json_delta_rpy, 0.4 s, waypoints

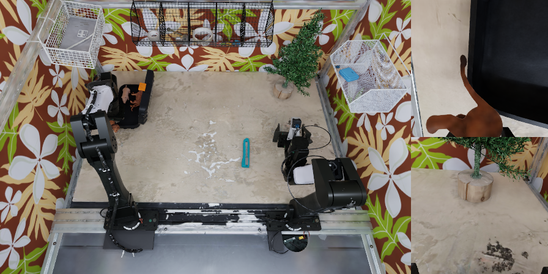R 355 -325 112, 96 -18 -22, -16 -98 10, 91. L 411 436 77, 7 30 -95, 3 -95 -30, 28. Camera -170 25 980, 48 0 -88, 0 -100 0

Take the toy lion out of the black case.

{"right": {"position": {"x": 0.0, "y": -0.1, "z": 0.2}}, "left": {"position": {"x": -135.6, "y": 60.5, "z": -15.2}, "rotation": {"roll": 1.1, "pitch": 1.1, "yaw": 20.2}, "grip": 0.13}}
